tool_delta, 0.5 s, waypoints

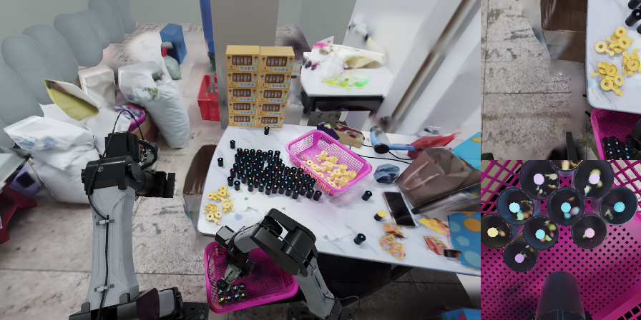R -8 941 262, -6 99 -12, -83 2 56, 27. L -246 529 379, 1 87 50, 100 0 -3, 92. Camera 846, 0 74 68, 100 0 0

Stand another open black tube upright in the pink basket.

R505500524501500500489 L500500500500500500500
